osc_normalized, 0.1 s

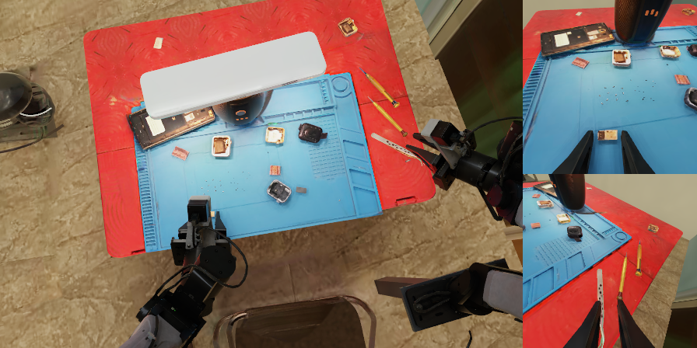R 291 -311 45, 71 49 -52, 63 -76 14, 22. L 262 109 14, 78 -22 -59, -27 -96 1, 36. Camera 140 37 817, 22 -6 -97, -27 -96 0

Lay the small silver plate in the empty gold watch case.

[0.000, 0.000, 0.000, 0.000, 0.000, 0.000, 0.52, 0.000, 0.000, 0.000, 0.000, 0.000, 0.000, 0.20]
